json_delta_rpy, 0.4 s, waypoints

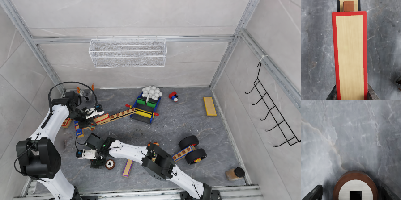R 208 246 17, -2 49 -87, 100 3 -1, 76. L 381 252 136, 16 -40 -90, -94 -35 -1, 31. Camera -67 -30 912, 61 -4 -79, -5 -100 2

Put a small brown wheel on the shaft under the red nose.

{"right": {"position": {"x": 0.1, "y": 0.2, "z": -1.6}, "rotation": {"roll": 0.0, "pitch": 0.0, "yaw": -0.2}, "grip": 0.38}, "left": {"grip": 0.00}}
